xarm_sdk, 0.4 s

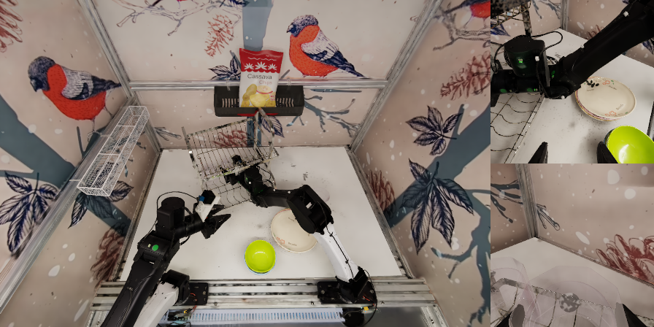R 509 143 135, 76 65 -6, 65 -76 -1, 71. L 202 136 265, 51 -79 -35, -82 -57 10, 38. Camera -111 62 898, 64 0 -77, -1 -100 -1
right.set_servo_cartesian([509.4, 142.6, 135.5, -173.9, -86.5, 34.4])
right.set_gripper_position(669)
left.set_servo_cartesian([202.0, 136.0, 265.1, 164.2, -68.7, -40.3])
left.set_gripper_position(360)

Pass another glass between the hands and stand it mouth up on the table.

right.set_servo_cartesian([510.2, 143.4, 144.5, -167.0, -87.9, 27.0])
right.set_gripper_position(283)
left.set_servo_cartesian([202.0, 136.0, 265.3, 163.8, -68.6, -40.0])
left.set_gripper_position(357)
